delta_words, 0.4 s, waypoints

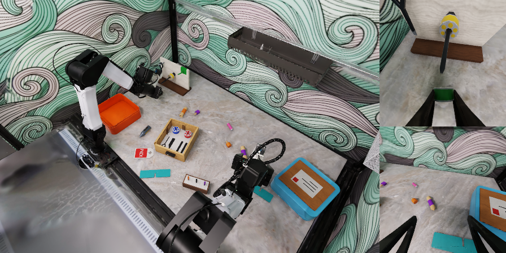R 242 689 403, 44 40 80, 88 -1 -48, 95. L -176 775 894, 36 69 63, 87 0 -49, 34. Camera 821, 0 77 64, 100 0 0

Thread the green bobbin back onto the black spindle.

R left 53 up 11 away 10 tipnear 6 ccw 13 tipright 1 close 4 L left 9 up 34 near 3 tipnear 2 cw 7 tipleft 1 close 5
